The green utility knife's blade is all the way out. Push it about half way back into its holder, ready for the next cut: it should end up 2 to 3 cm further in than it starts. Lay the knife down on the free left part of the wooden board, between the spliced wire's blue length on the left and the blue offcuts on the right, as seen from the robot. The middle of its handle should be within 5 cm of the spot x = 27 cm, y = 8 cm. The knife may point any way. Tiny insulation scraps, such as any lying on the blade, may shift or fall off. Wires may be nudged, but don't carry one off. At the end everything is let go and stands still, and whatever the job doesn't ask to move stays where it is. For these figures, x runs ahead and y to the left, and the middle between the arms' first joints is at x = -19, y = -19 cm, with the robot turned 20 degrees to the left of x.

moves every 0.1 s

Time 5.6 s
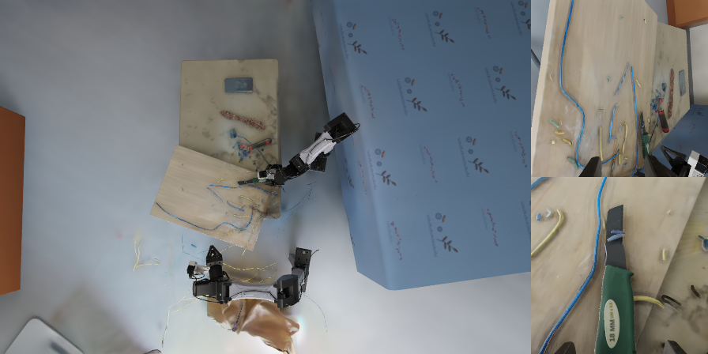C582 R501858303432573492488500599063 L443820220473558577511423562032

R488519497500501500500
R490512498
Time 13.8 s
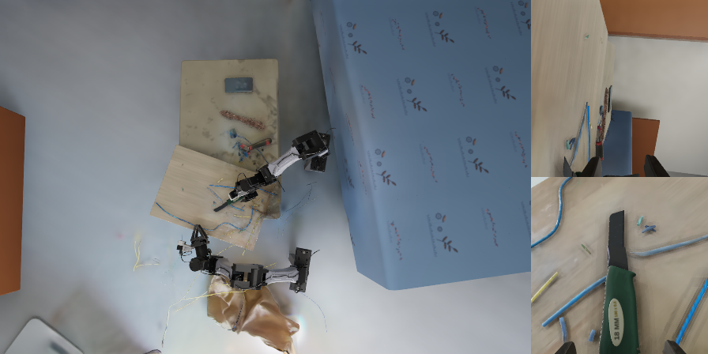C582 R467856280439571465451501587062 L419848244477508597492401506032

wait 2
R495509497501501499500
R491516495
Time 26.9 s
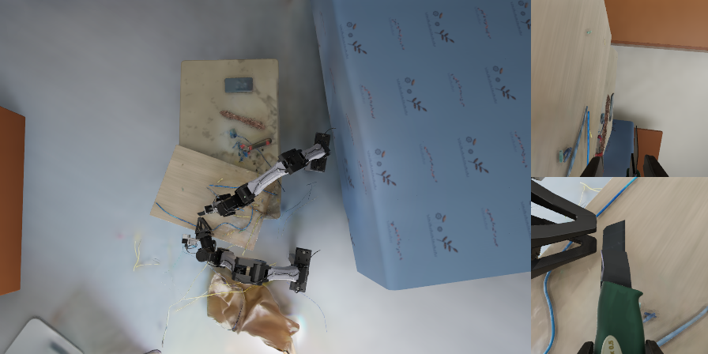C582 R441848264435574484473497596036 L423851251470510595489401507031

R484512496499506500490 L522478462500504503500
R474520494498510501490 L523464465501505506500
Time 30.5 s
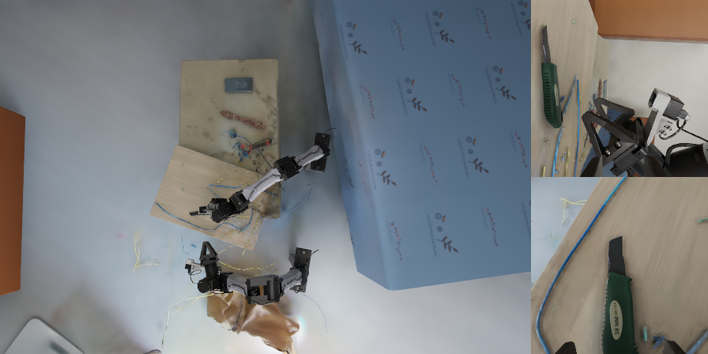C582 R434850261431573495492500600062 L433834225474508596493400507031

R515475502
R515474502
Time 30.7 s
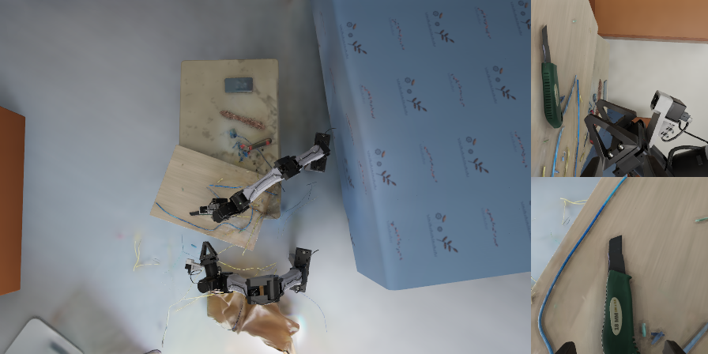C582 R435849261431572495492500600062 L433834225474508596493400507031

R514477501
R512479501
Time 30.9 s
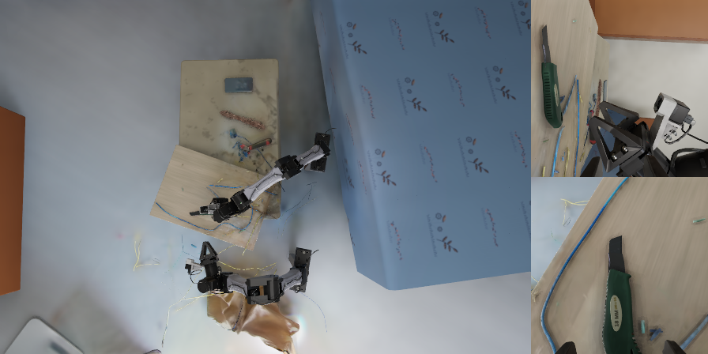C582 R436847261431572495492500600062 L433834225474508596493400507031

R510482501
R510484502
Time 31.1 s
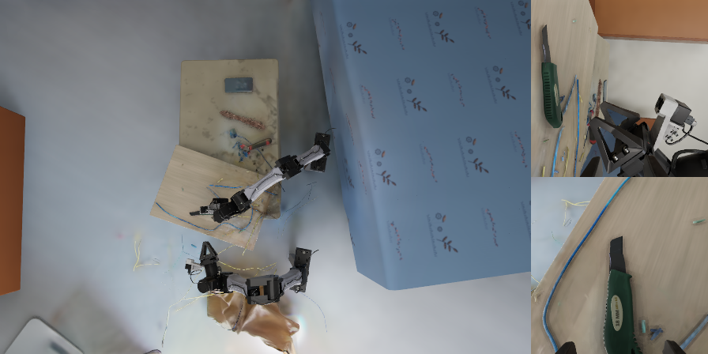C582 R436847261431572495492500600062 L433834225474508596493400507031

R510484502
R510484502
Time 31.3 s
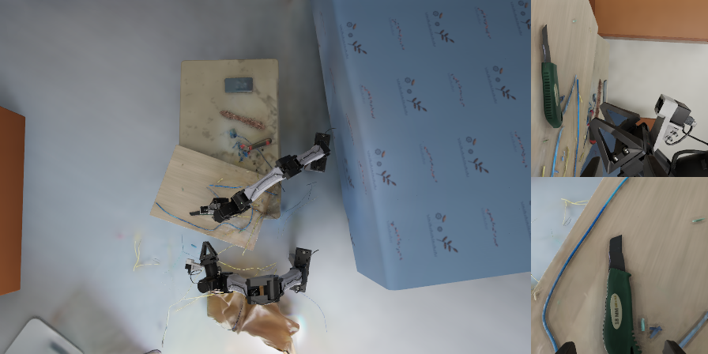C582 R436847261431572495492500600062 L433834225474508596493400507031

R508484501
R506489501
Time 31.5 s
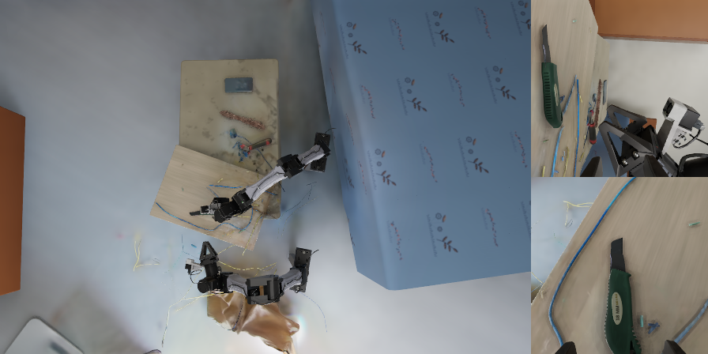C582 R437844261431572494492500600062 L433834225474508596493400507031

R504498501
R502505501
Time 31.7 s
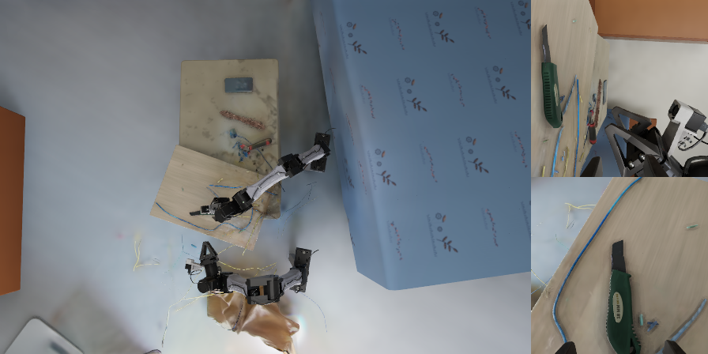C582 R438841261431572494492500600062 L433834225474508596493400507031

R501507501
R500506500
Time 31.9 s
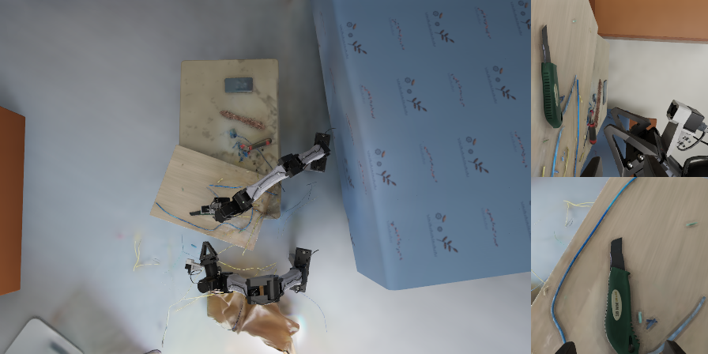C582 R438842262431572494492500600062 L433834225474508596493400507031

R499505500
R499505500
R499505500
R499504500
R499504499
R499504499
R499504500
R499504499
R499504499
R499504499
R499503499
R499504500
R499503500
R499503500
R499503500
R499503500
R499503499
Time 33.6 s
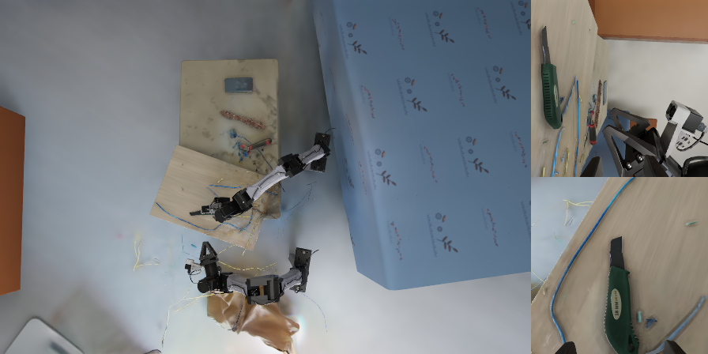C582 R438842262431572494492500600062 L432834225474508596494400507031

R499503500
R499502500
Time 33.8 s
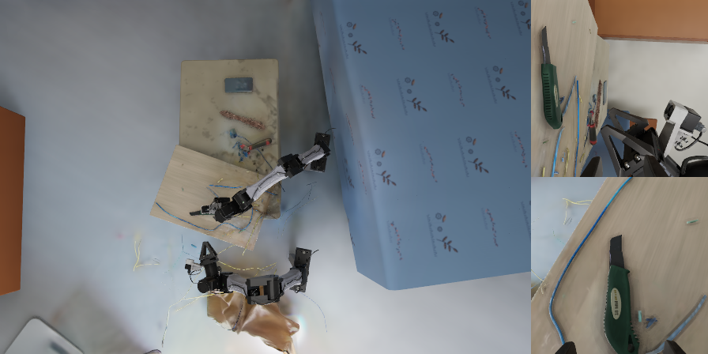C582 R438843262432573495492499600062 L432834225474508596494400507031

hold
hold
hold
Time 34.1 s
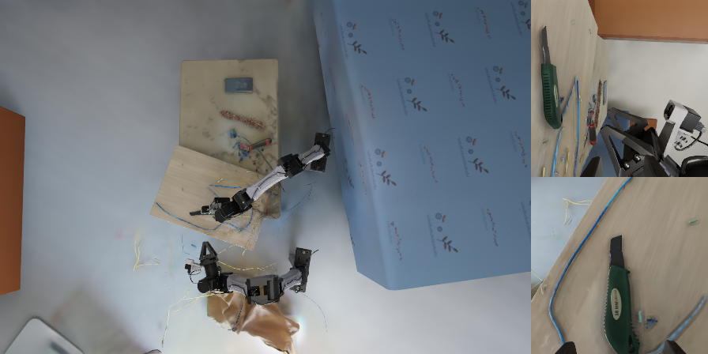C582 R438843262431573495492499600062 L432834225474508596494400507031

hold
hold
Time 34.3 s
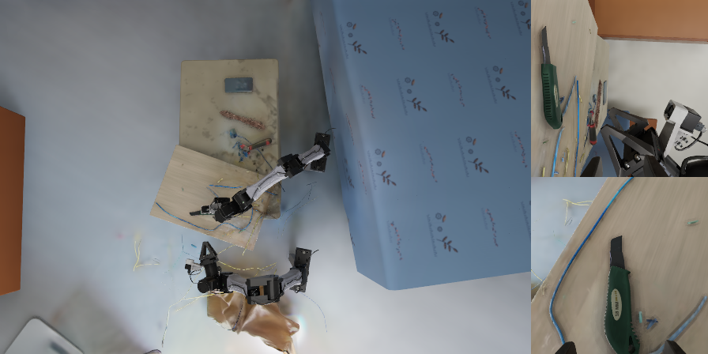C582 R438843262431573494492500600062 L432834225474508596494400507031

done
